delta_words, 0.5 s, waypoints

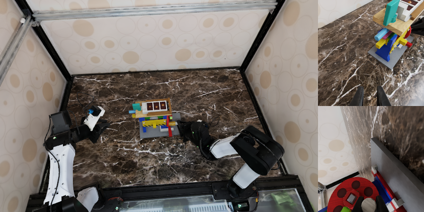R 104 864 449, -49 43 76, 2 88 -48, 15. L -233 726 376, 59 53 61, 72 0 -69, 19. Camera 927, 0 84 54, 100 0 0

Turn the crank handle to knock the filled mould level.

R left 12 up 41 tipaway 4 tipleft 5 close 2 L right 0 close 1
